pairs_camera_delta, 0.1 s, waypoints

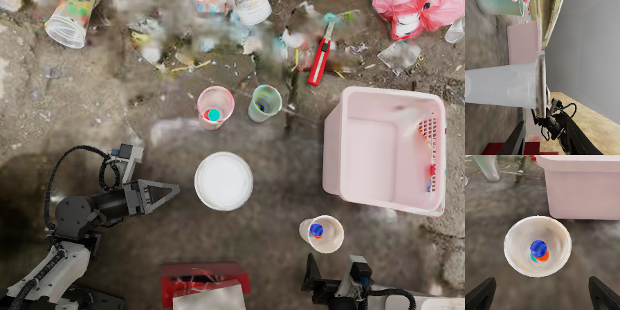R 226 242 757, -1 -70 71, 98 14 15, 94. L -121 72 680, 96 -22 19, 16 -14 -98, 43. Camera 856, 17 -15 -98

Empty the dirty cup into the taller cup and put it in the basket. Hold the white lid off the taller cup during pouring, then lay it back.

R: position x=-2 y=-1 z=-1 rotation rx=+0.6 ry=-0.4 rz=-0.3 | L: position x=-3 y=+4 z=+5 rotation rx=-1.0 ry=-0.6 rz=-0.9
